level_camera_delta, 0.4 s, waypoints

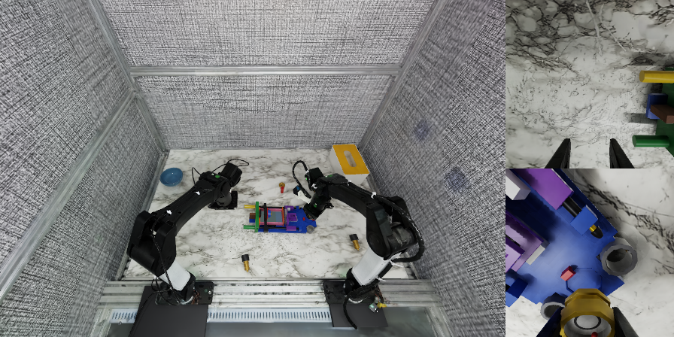R 250 835 432, -5 100 3, 73 2 69, 38. L -116 765 436, -1 97 24, 100 1 1, 31. Camera 897, -1 77 64, 100 1 0

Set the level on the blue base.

R498513496497500499495 L500500500500500500501
